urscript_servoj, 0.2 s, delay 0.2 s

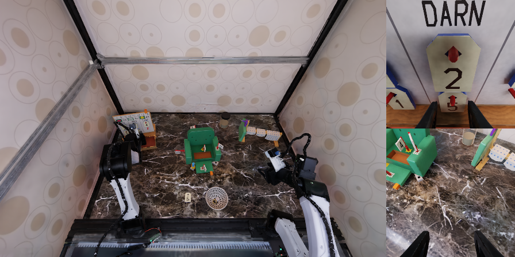R joints -17 42 41 -50 -30 -33, 222 -281 178, 66 34 -67, 47 -88 1, 55. L joints 10 120 50 53 -1 0, 512 404 65, 94 19 -30, 20 -98 0, 40. Camera -123 63 884, 64 -1 -77, -1 -100 1
servoj([-0.2904, 0.7312, 0.7164, -0.8732, -0.5168, -0.5799]) # right
rq_move(109) # right
servoj([0.1724, 2.0971, 0.8686, 0.9199, -0.0113, 0.0029]) # left
rq_move(149) # left

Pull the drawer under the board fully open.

rq_move(108) # right
servoj([0.1675, 2.0100, 0.7232, 1.0073, -0.0234, 0.0030]) # left
rq_move(137) # left
